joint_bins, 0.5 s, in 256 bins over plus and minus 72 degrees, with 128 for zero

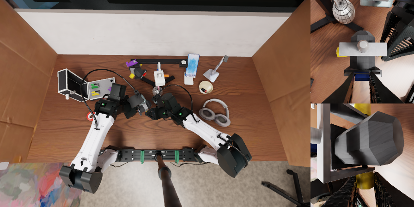R joints 40 84 48 -10 -33 34, 235 60 147, 11 78 -61, 37 -60 -71, 22. L joints -15 71 64 -60 22 42, 254 125 203, 27 -43 -86, -87 -50 -2, 19. Camera 26 39 902, 33 -2 -94, 0 -100 2

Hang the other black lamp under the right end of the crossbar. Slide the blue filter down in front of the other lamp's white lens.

128 128 128 128 128 128 0 128 128 124 131 128 128 0
